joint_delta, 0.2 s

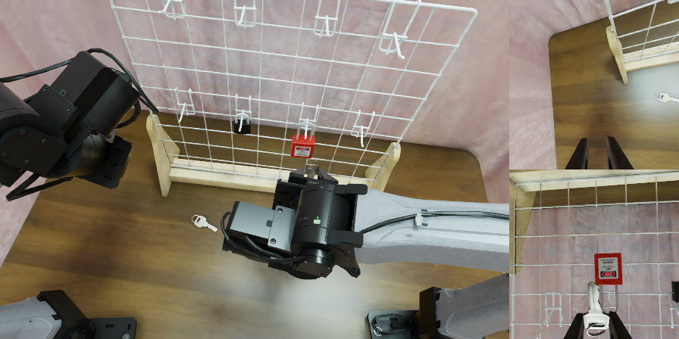R joints 75 84 67 -67 64 -95, 209 -99 223, 87 -19 -45, 22 97 2, 24. L joints -41 68 80 -81 -27 -16, 226 221 270, 54 14 -83, -26 -91 -32, 18. Camera -83 -1 720, 52 -1 -85, -2 -100 0

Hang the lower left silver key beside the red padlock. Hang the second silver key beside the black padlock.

R489516539541551473493 L515505481491488463499
